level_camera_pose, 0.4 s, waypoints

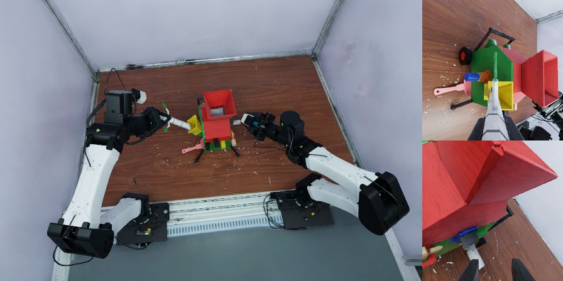R 114 753 480, -72 27 63, 43 -54 72, 29. L -165 671 428, 54 64 55, 71 -70 11, 16. Camera 936, -2 89 46, 100 2 0
R528688370428527563543446572029 L459668357554564555571430511016

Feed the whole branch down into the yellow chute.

L460669358552562558571430511000
